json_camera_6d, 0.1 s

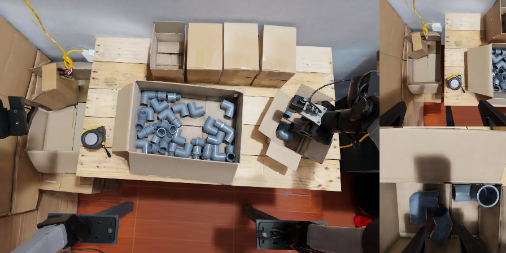R 333 -6 716, -30 5 95, 48 -86 20, 40. L -350 -39 469, 1 -31 95, 100 3 0, 92. Camera 753, 0 -21 -98
{"right": {"position": [0.333, -0.006, 0.716], "rotation": [-0.826, -0.514, -0.233, 0.476, -0.856, 0.199], "gripper": 0.040}, "left": {"position": [-0.350, -0.039, 0.469], "rotation": [0.032, -0.950, -0.312, 0.999, 0.034, -0.001], "gripper": 0.092}}

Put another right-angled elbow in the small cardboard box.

{"right": {"position": [0.322, -0.011, 0.666], "rotation": [-0.847, -0.485, -0.218, 0.451, -0.873, 0.187], "gripper": 0.039}, "left": {"position": [-0.350, -0.039, 0.469], "rotation": [0.032, -0.949, -0.312, 0.999, 0.034, -0.002], "gripper": 0.092}}
